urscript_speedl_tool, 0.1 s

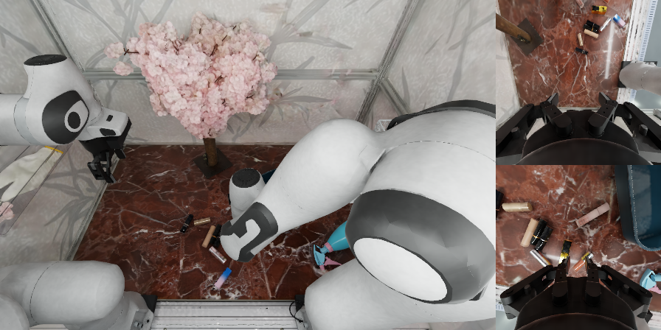R -8 788 350, 0 100 0, 98 0 21, 32. L -389 544 449, -2 100 1, 2 1 -100, 85. Camera 872, -1 76 65, 100 1 0

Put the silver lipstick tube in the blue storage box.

speedl(in_tool([-0.015, -0.119, 0.020, -0.01, -0.01, -0.71]), a=5) # right
rq_move(158) # right
speedl(in_tool([0.000, 0.000, 0.000, 0.00, 0.00, 0.00]), a=5) # left
rq_move(0) # left
